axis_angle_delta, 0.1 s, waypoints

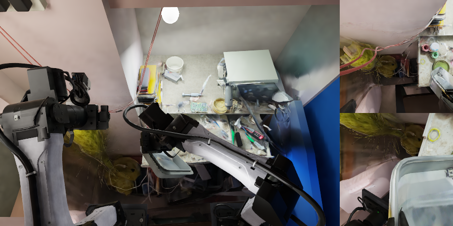R 225 120 120, 4 50 -86, 17 -86 -49, 4. L 272 265 273, 47 -3 -88, -2 -100 2, 92. Camera 6 26 784, 48 1 -88, -1 -100 -2

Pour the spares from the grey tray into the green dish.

right position: 0.4 -0.7 0.5; rotation: 0.63 0.77 -0.14 8.5; gripper: 0.0
left position: 0.0 0.0 0.0; rotation: 0.18 -0.90 -0.39 0.1
